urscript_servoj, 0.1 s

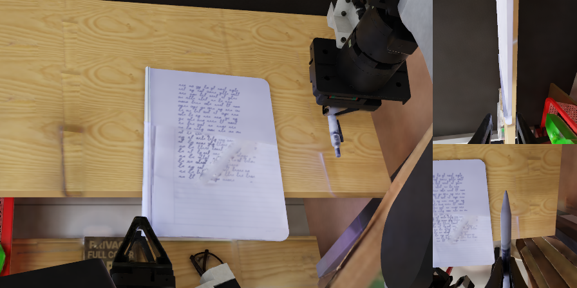R joints -12 114 100 -66 0 -8, 412 -320 122, 16 -4 -99, -8 -100 3, 9. L joints -66 143 51 82 -63 82, 309 -105 8, 100 -6 -8, -8 2 -100, 29. Camera -8 -17 683, 53 -23 -81, -11 -97 21
servoj([-0.2105, 1.9978, 1.7512, -1.1587, 0.0076, -0.1336]) # right
rq_move(230) # right
servoj([-1.1584, 2.5028, 0.8905, 1.4398, -1.0929, 1.4376]) # left
rq_move(176) # left

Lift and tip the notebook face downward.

servoj([-0.2161, 1.9876, 1.7649, -1.1634, -0.0342, -0.1658]) # right
rq_move(247) # right
rq_move(180) # left
